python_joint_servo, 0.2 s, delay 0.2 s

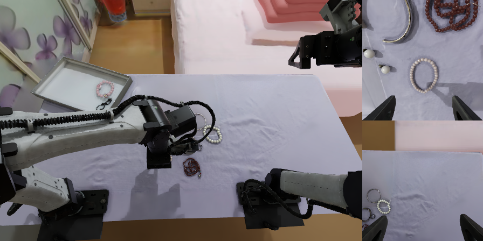R joints -12 77 99 -83 -5 -11, 281 -356 309, 50 -2 -87, 0 -100 2, 94. L joints -65 100 68 -60 0 25, 129 38 58, -1 1 -100, -100 -1 1, 72. Camera -32 -6 617, 45 -5 -89, -5 -100 3
right.servo_j([-0.216, 1.345, 1.730, -1.444, -0.092, -0.194])
right.gripper.move(0.094)
left.servo_j([-1.127, 1.738, 1.194, -1.041, 0.004, 0.440])
left.gripper.move(0.072)

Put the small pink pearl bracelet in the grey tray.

left.servo_j([-1.126, 1.768, 1.128, -0.926, 0.005, 0.441])
left.gripper.move(0.073)
